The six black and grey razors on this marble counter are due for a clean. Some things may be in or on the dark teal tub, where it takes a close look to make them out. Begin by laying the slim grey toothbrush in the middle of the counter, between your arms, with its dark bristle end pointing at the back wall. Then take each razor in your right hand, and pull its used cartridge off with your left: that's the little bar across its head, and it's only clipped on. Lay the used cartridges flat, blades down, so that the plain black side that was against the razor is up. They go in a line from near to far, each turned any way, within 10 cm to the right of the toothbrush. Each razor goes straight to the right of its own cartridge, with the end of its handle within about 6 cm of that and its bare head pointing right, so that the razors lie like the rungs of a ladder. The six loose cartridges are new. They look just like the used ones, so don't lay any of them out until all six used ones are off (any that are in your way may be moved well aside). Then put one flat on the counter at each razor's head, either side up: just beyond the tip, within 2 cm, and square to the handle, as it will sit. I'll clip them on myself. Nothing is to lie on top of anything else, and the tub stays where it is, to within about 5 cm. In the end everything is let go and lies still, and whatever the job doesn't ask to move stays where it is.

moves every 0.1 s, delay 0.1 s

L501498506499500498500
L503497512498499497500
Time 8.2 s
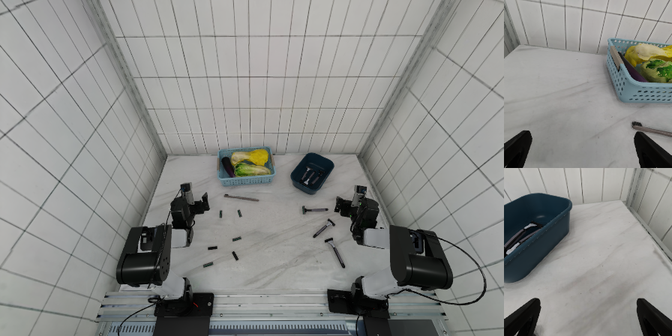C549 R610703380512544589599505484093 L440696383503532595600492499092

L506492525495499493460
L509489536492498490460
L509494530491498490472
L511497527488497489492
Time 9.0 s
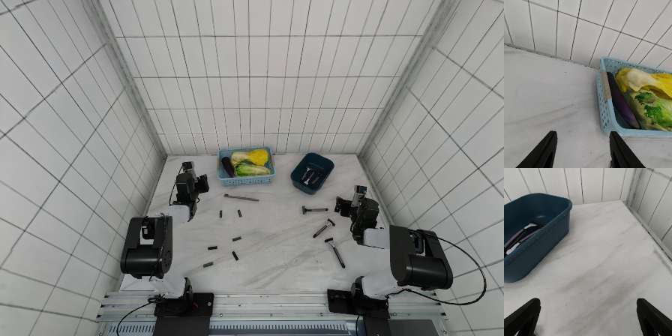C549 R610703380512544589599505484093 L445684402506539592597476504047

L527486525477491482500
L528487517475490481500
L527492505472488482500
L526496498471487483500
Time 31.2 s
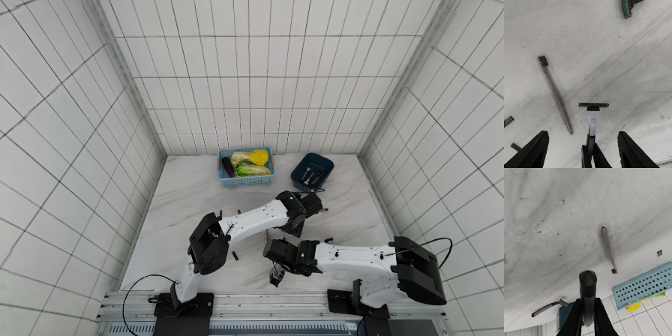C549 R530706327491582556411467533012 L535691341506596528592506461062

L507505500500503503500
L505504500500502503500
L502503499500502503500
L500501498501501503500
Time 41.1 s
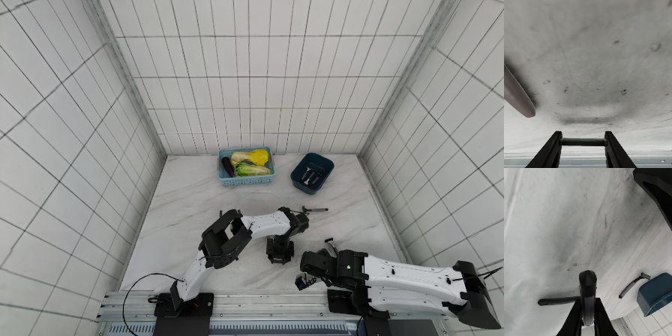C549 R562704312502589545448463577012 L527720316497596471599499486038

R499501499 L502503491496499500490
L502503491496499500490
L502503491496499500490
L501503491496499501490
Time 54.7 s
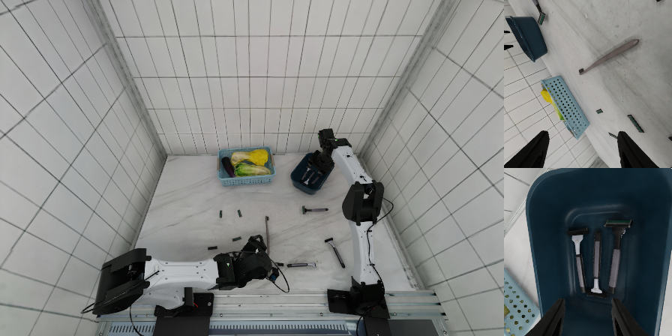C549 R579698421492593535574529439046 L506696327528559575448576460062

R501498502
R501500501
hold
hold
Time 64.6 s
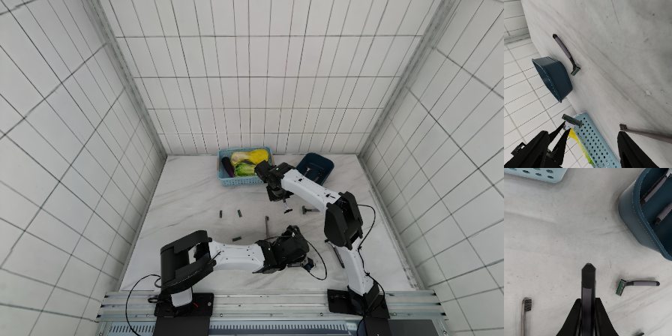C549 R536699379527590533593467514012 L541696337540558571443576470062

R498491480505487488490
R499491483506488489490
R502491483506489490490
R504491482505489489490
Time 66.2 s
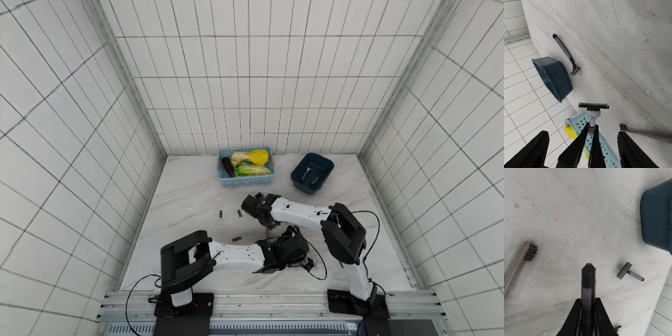C549 R532706360538580547570442541012 L541696337540558571443576470062

R505485500503499499490
R505485500503500499490
R505485500503500499490
R505487499
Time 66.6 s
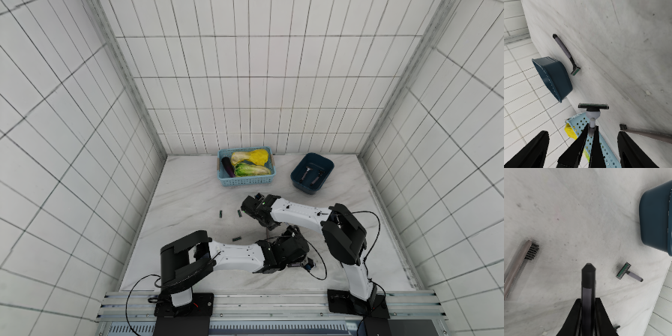C549 R532705361537579549570442541012 L541696337540558571443576470062

R505492498
R504498498
R503501497
R502503498
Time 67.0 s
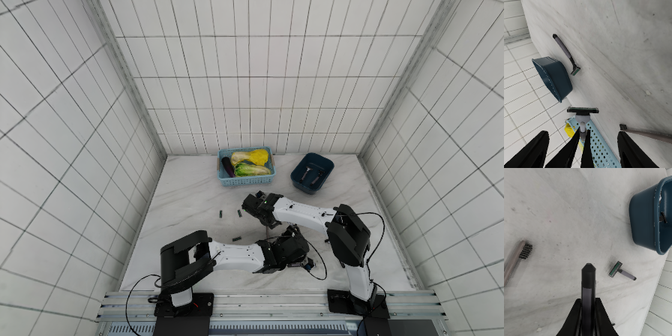C549 R534702361538578550570440540012 L541696337540558571443576470062

R500503499
R499502499
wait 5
L501502503500499501500
L503504505
L506508511500499503500
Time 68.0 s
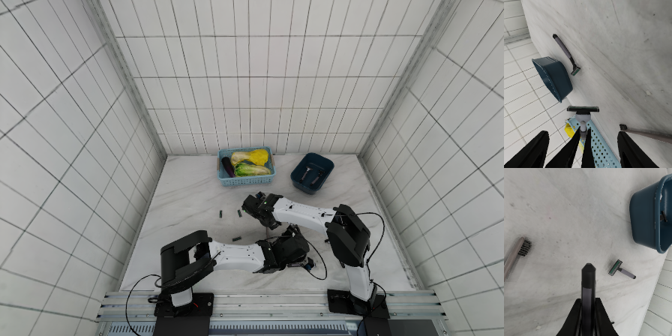C549 R534702360538578550569440540012 L542697337539558571443576469062

L506510513500498503500
L506509512500498503500
L504508510500499503500
L503507508500500503500
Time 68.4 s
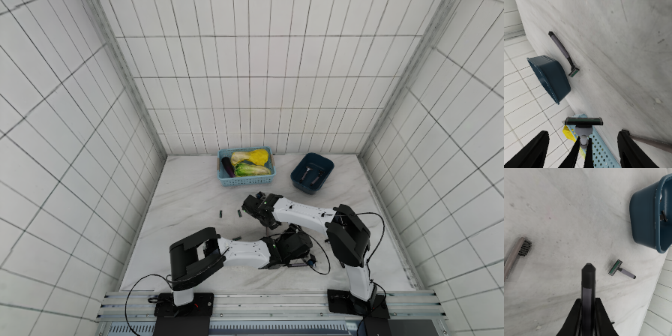C549 R534702360538578550569440540012 L544699341537559572442575467062

L502507508500500503500
L503507507500500503500
L503506505501500503500
L502506505501501503500
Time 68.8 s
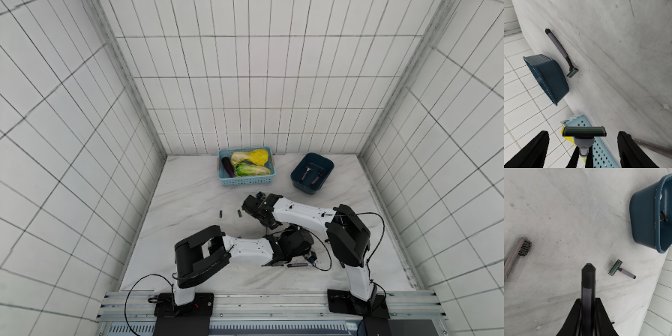C549 R534702360538578550569440540012 L545701343535560572442574466062

L501506505501500503500
L501504504501501503500
L501502503
hold
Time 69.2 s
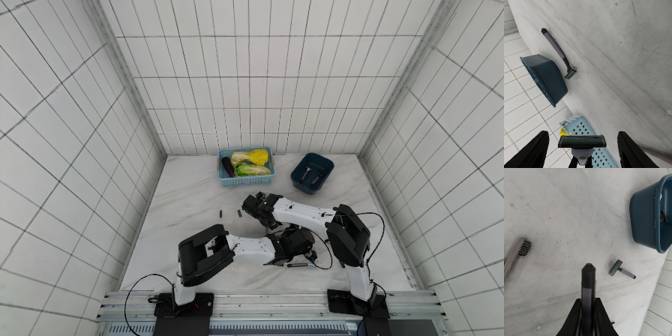C549 R534702360539578550569440540012 L545702345534560572442574466062

hold
hold
hold
hold
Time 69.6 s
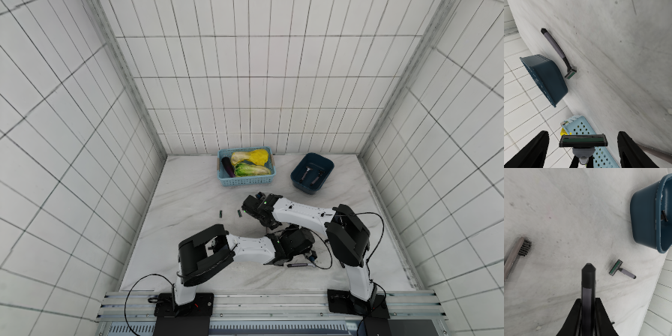C549 R534703360539578549569440540012 L545702345534560572441573466062

L500501500500500501460
L500501500500500500460
L500501500500500500460
L500500500500500500464
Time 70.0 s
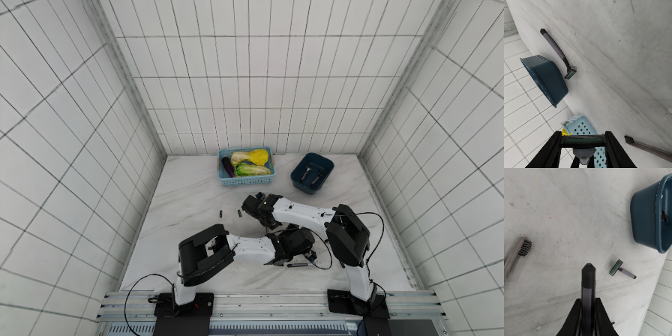C549 R534703360539578549569440540012 L545703345533560572440573467038

L500500500500500500464
L500500500500500500464
L502500497
L504500495
L508500489
L512500484
L516499478
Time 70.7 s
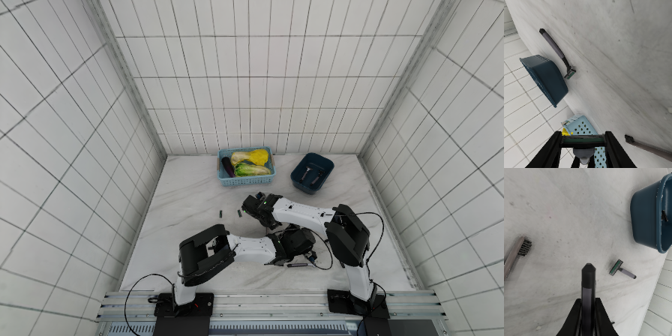C549 R534703360539578549569440541012 L546702345532560574439572467038

R498499502 L518499474
R497499503 L518500472
R495499504502499503490 L516501474497503498490
R494499506503499503490 L517501472497504498490
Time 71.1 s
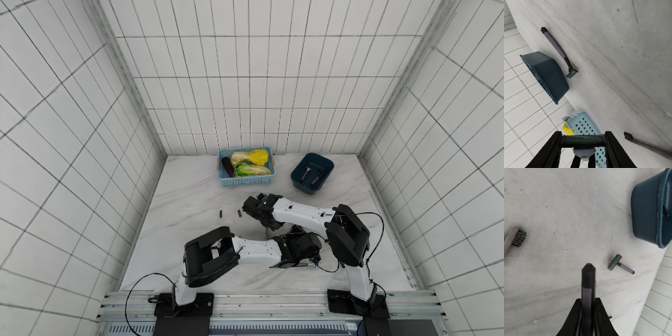C549 R536703358541578546568439542012 L547702343527559576440572466038

R494499506503499503490 L519500470497505497490
R494498507504499503490 L521500468497506497490
R494498507504499503490 L522499467496507496490
R500498503 L514498478497503497490
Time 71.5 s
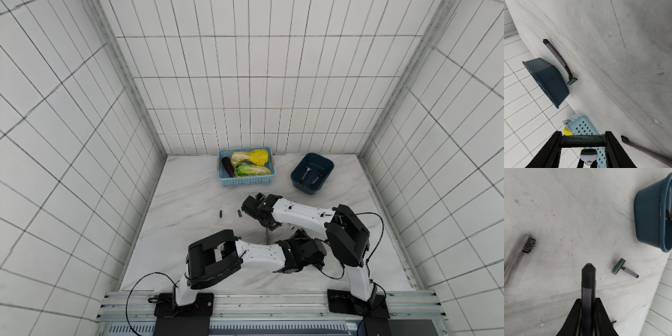C549 R532703360536579549571442540012 L553702334533560573439573469038

R505498500 L505500490
R506498498499500496490 L502501493
R506498497499500497490 L501502494
R506499497499500497490 L500501495
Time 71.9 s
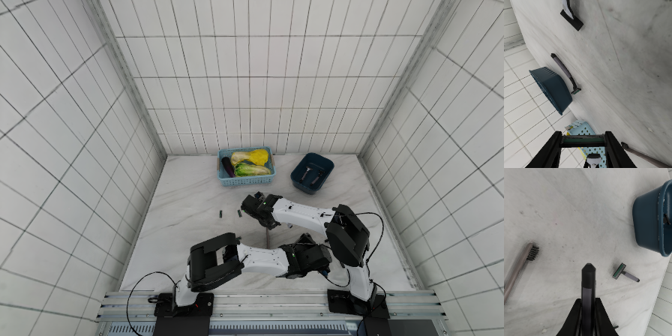C549 R532703361536578551571441540012 L555702333534560572440573468038

R505499498 L499500495
R504499498 L499500496
R503500498 L499499496
R502500499 L499499497
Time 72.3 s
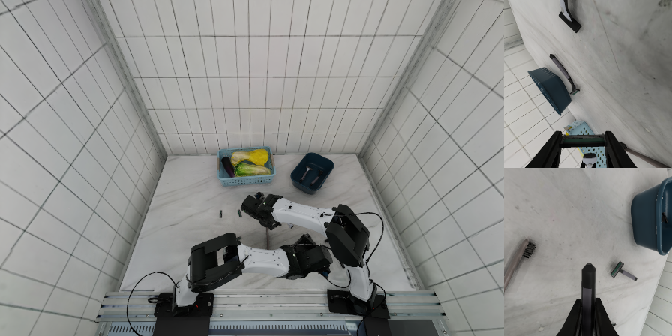C549 R533703360538578550569440541012 L555702332533561572440572467038

hold
hold
hold
hold
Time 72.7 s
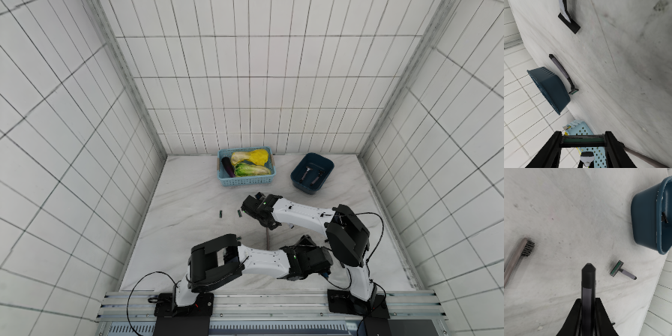C549 R533703360538578550569440541012 L554702332533561572440573466038

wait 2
R500493500 L500502501499500501490
R499486501 L499504501497499502490
R498471501 L496510502493498504490
R496457503 L493517502489497506490
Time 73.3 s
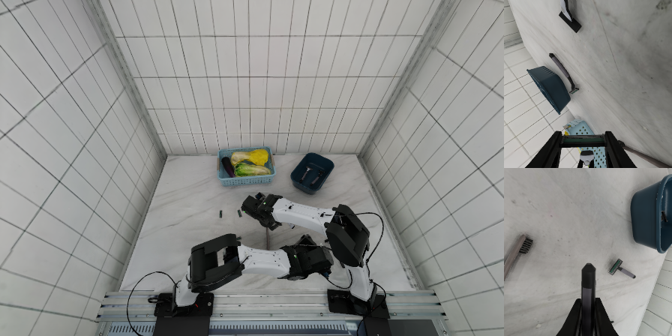C549 R534702360539578549568440541012 L555702332532561572440572465038

R496457503 L491520501489497507490
R500455499 L486524501486495509490
R505454496 L482527500483494510490
R505458496 L483525499484494509490
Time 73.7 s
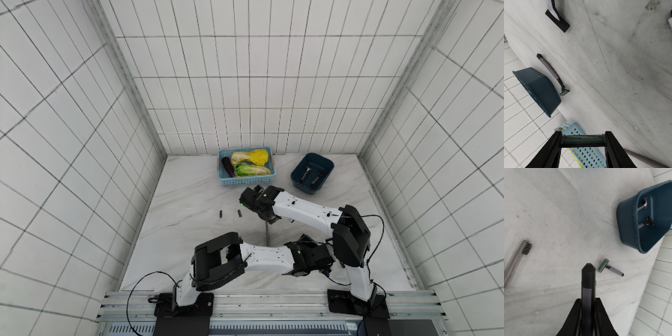C549 R532689361538578550569440541012 L553705333525570567438565455038

R505463496 L477526497482493511490
R506469495 L473527495480491513490
R505479496 L469526493478489514490
R503485497 L465525492477487515490
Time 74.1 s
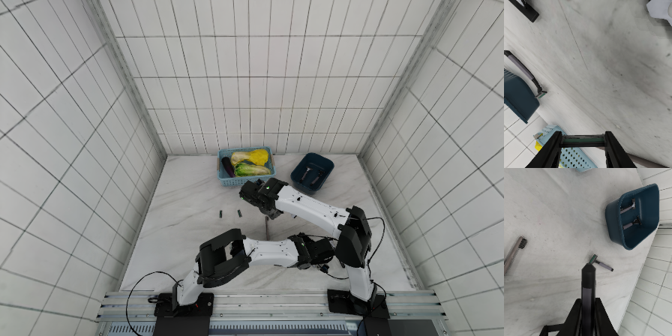C549 R533680360539578550569440541012 L549710333514581557438552441038

R501490498 L461522489477486515490
R500491500 L459519486477485516490
R498491501502500503490 L458516484477484516490
R498491501502500503490 L457513482477483517490
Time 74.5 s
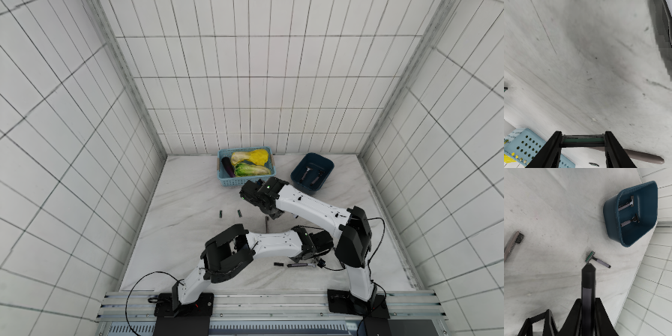C549 R534680360540578549568439542012 L542713332498591542443534425038

R498492501502500503490 L458511481478483517490
R498494501 L460509481480484517490
R499497500 L466507483484488514490
L470509484486490513490
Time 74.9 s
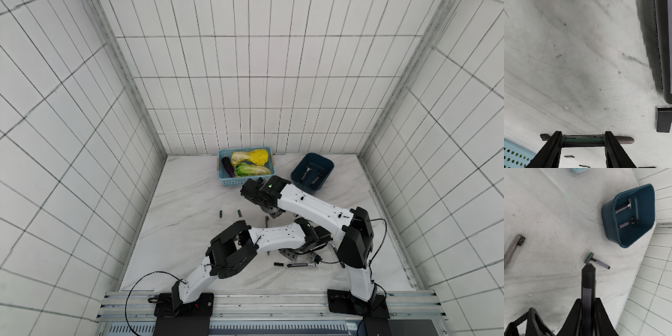C549 R533677360538578550569440540012 L535715330483595527453516413038

L473510486488492512490
L478510488489494511490
L481512490491495510490
L484511492492497508490
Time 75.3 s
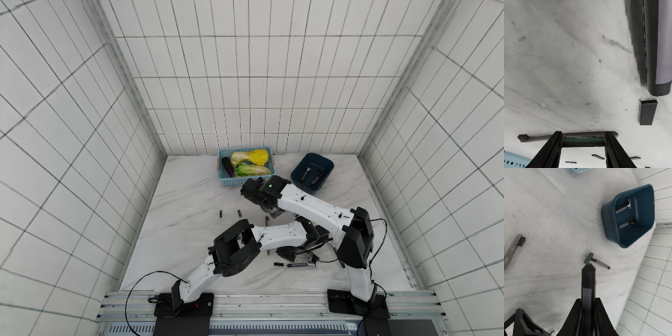C549 R533677360538578550569440540012 L531717328475595520457507410038

L486512493493498508490
L487511494494498507490
L487510494494498506490
L487507494495499506490
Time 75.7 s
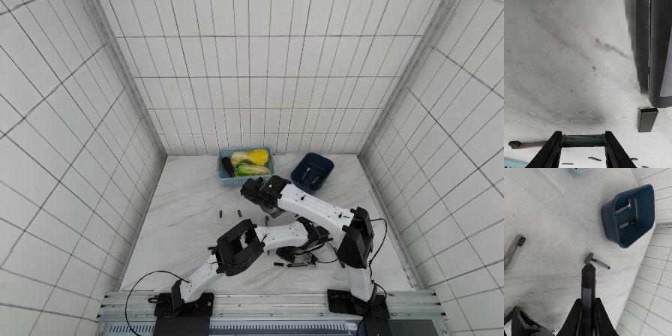C549 R533677360538578550569440540012 L530719327473594518458505409038

L488505494495499505490
L488505495495499505490
L488505495495499505490
L488505495495499505490
L489504495495499505490
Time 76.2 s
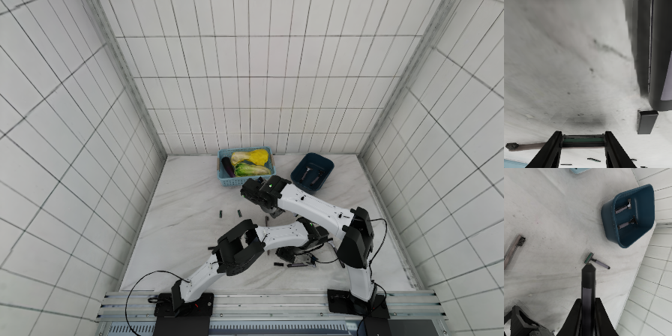C549 R533677360538578550569440540012 L530720327471594516459503409038

L491503496496500504490
L494502497498500503490
L497500498
hold
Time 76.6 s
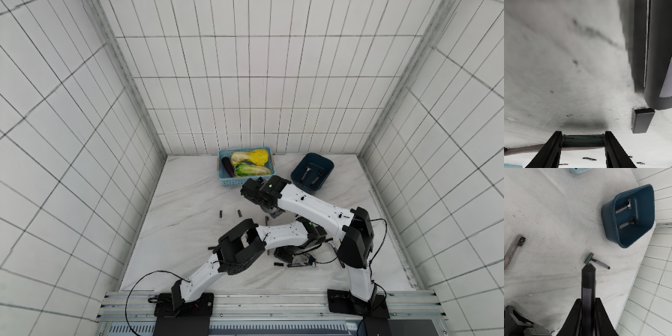C549 R533677360538578550569440540012 L528720326468594513459499409038

hold
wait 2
L500500500500500500514
L500500500500500500512
L500500500500500500511
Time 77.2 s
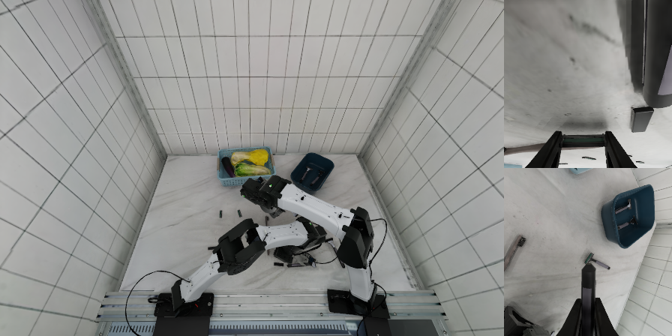C549 R533677360538578550569440540012 L527720326468594513459499409043

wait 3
L501497499500500499500
L502495499501501498500
R501500498498499500490 L502487495501501497500
R503500496496497500490 L503479492502501495500
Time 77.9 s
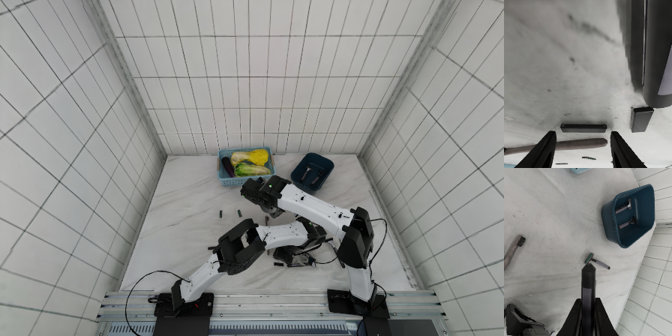C549 R533678360538578550569440540012 L527721326467594513459499409048

R506501492492494501490 L500469482502501494514
R508500488489490502490 L498459474503501492514
R506499490490491503490 L498462477502501493508
R505501489490489504490 L493465475502500494500
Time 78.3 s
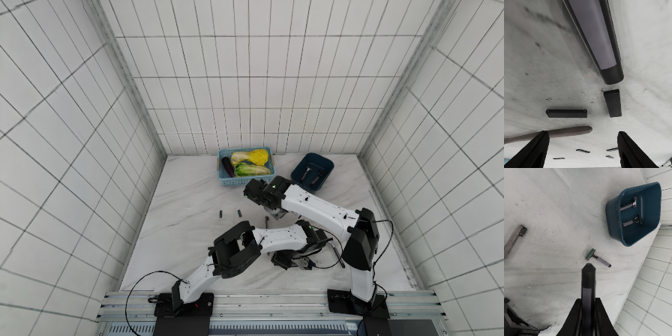C549 R536678357535581547567443547012 L526715321469594515457500410061

R504504488488487504490 L486470474501498496500
R504507486487486504490 L480473471501498497500
R502508486487485505490 L476471471501498496500
R501510485487483506490 L473472473501498496500
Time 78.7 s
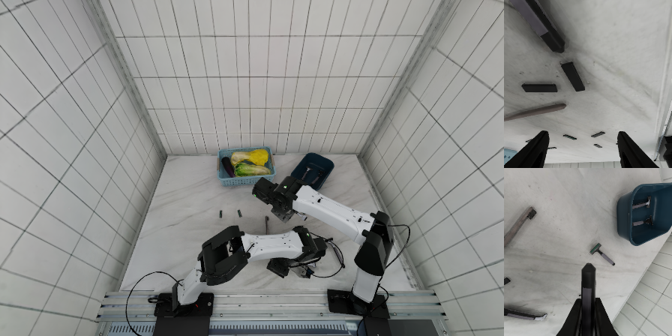C549 R539678353527587542563451561012 L520708311471594515456501410062

R500511485488483507490 L472475477501497496500
R498513485489482508490 L468481483501498496500
R496516486489481508490 L464487488501498496500
R495516487491482508490 L466491492501498496500
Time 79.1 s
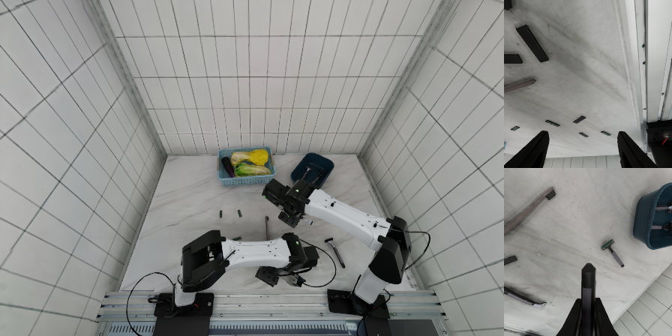C549 R542682347518592535554461574012 L507703305469594515457500410062

R493519487491481509490 L470497500501498494500
R493521487492481510490 L471503506502498493500
R492521488493481510490 L471506509502499494500
R492526486494479511490 L473509513502500494500
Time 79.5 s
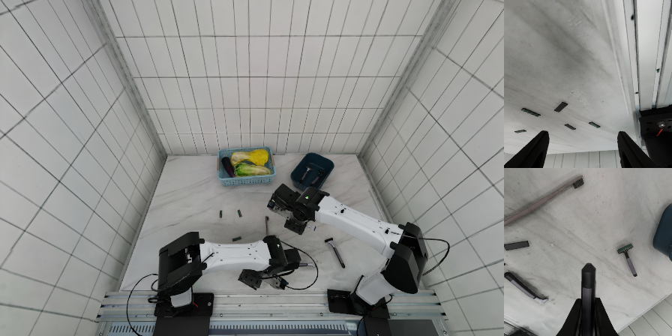C549 R544687342510595529545469584012 L496704304468594514459499409062

R491531484495476512490 L476511515502502493500
R490525487496480511490 L485509513502502493500
R489525488497480512490 L493505512503503493500
R487526489498479514490 L500503511504504493500
